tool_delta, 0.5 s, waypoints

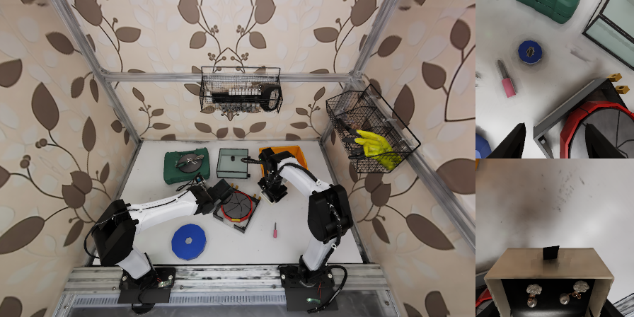R 146 778 425, -1 100 -1, 63 0 -77, 73. L -109 778 400, -6 85 53, 87 -21 44, 60. Camera 885, 0 78 63, 100 0 0

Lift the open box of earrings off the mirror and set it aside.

R567529531500503496499 L441541468512477485490
